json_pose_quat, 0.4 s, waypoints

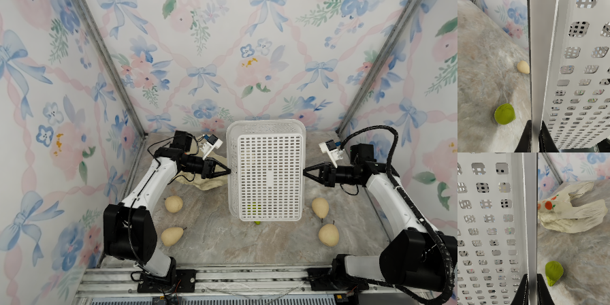R 285 -186 271, 25 95 -21, 71 -33 -62, 8. L 298 87 265, -4 -96 -29, -73 -17 66, 8. Camera -114 80 865, 64 0 -77, -1 -100 -1
{"right": {"position": [0.285, -0.186, 0.271], "rotation": [0.530, -0.741, -0.236, -0.339], "gripper": 0.008}, "left": {"position": [0.298, 0.087, 0.265], "rotation": [0.552, 0.731, -0.331, 0.226], "gripper": 0.008}}

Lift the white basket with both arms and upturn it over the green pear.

{"right": {"position": [0.262, -0.171, 0.250], "rotation": [0.599, -0.770, -0.106, -0.193], "gripper": 0.002}, "left": {"position": [0.265, 0.106, 0.250], "rotation": [0.610, 0.763, -0.184, 0.112], "gripper": 0.003}}
